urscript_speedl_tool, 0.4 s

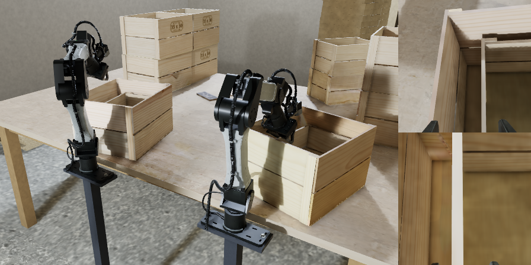R 304 526 1160, 44 82 36, 66 -2 -75, 38. L -421 397 1528, 15 63 76, 94 16 -31, 47. Camera 687, 0 40 92, 100 0 0

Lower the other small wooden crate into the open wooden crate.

speedl(in_tool([0.095, -0.005, -0.197, 0.16, 0.30, 0.05]), a=5) # right
rq_move(125) # right
speedl(in_tool([0.000, 0.000, 0.000, 0.00, 0.00, 0.00]), a=5) # left
rq_move(124) # left
